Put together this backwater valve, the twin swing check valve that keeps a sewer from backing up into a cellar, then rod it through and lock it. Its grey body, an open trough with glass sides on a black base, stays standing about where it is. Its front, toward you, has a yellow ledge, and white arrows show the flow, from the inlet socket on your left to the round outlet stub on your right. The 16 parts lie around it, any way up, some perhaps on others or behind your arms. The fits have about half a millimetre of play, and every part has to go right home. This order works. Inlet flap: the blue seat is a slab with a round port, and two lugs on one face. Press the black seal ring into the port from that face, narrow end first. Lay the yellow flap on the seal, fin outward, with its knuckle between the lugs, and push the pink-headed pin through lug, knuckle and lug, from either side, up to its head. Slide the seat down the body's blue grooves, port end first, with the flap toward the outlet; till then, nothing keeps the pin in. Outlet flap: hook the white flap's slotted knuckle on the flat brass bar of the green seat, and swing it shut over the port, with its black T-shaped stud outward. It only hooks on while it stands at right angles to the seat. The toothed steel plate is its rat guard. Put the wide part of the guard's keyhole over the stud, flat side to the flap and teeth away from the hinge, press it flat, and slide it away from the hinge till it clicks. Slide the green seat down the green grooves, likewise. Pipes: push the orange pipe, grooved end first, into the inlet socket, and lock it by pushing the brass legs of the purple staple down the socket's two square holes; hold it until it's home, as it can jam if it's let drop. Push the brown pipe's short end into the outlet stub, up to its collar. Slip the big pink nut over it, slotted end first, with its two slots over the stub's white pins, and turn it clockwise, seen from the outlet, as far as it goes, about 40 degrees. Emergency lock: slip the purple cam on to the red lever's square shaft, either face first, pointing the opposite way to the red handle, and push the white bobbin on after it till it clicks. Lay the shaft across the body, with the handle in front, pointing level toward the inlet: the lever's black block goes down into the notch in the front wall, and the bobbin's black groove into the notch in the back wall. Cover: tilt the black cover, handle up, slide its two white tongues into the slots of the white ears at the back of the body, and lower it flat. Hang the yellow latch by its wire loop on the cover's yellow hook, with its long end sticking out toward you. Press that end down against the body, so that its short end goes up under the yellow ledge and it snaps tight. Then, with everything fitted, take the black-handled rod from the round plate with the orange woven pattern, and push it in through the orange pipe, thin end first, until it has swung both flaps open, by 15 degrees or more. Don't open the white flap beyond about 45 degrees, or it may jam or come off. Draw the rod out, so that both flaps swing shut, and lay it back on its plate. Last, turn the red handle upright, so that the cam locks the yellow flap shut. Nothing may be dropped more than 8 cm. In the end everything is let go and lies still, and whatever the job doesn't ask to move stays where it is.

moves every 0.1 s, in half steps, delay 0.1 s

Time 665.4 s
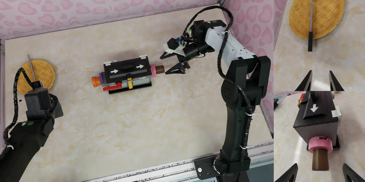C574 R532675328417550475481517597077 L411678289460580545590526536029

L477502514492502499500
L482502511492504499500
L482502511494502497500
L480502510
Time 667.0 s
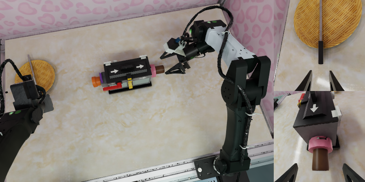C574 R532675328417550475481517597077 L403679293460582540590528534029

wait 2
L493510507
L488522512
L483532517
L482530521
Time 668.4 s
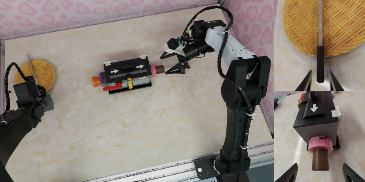C574 R532675328417550475481517597077 L399689296460584537590527534029

L491504517506500503500
L491502515506500503500
L494498513506500501500
L496494511506500501500
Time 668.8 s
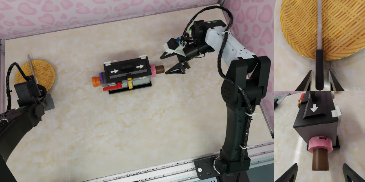C574 R532675328417550475481517597077 L398691296460584537590528534029

L496494511508500501500
L496494509506500501500
L496494509506500501500
L499496506
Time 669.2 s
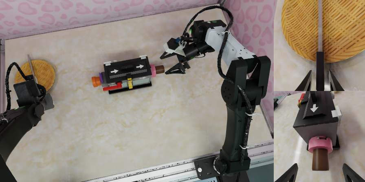C574 R532675328417550475481517597077 L398690297460583539590527534029

L499498504
hold
hold
hold
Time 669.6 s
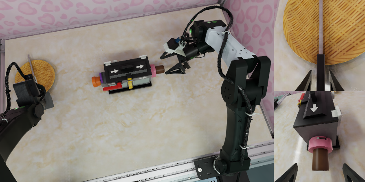C574 R532675328417550475481517597077 L397690298460582540590527535029

L501502496
L501502496
L501502496
L501502496
L501502496
L501502496498500500471
L501502496498500500471
L501502496498500500489
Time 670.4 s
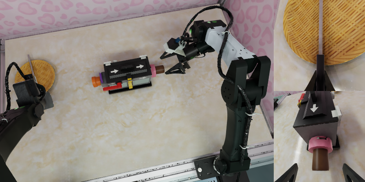C574 R532675328417550475481517597077 L397690298460582540590527535011

L501502496498500500491
L501502496498500500491
L501502496498500500491
L501502496
L501502496
L501502496
L501502496
hold
L501502496
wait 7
R490484478504514503500 L503494494
R482468456507528505500 L508488491
R480456464511526506500 L508488491
R470428484523534508500 L506476491
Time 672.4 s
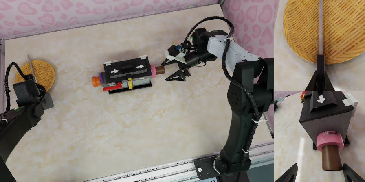C574 R533677320416550480489521597078 L398689298460583540590527534011

R462424477520538512500 L505468495
R466446477514530511500 L504470499
R463438491520534512500 L501460504506508503490
R464434495522540510500 L498450510507514505490
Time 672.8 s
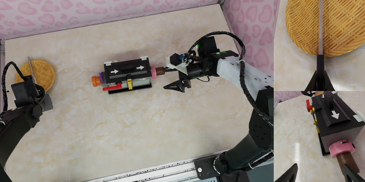C574 R530669311414550496505516599078 L398688295461584537590527533011

R474452489517534507500 L498452512509514506491
R471436493521538508500 L497458514511524506491
R470430496525546509500 L502468513513534508490
R477448494519538508500 L501476514511530508491
